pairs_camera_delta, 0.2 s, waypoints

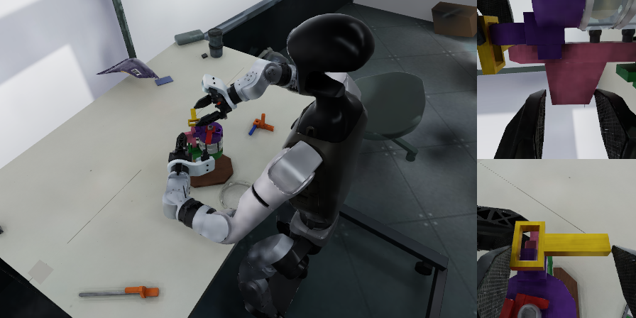R -112 -121 880, -87 41 28, -15 -76 63, 64. L -152 -52 896, -3 -76 65, -6 65 75, 32. Camera 825, 0 -64 -77

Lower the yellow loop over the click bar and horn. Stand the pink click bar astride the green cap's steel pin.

R: position x=+0 y=+3 z=+2 rotation rx=-0.1 ry=-0.1 rz=-0.2 grip=-13 | L: grip=-12
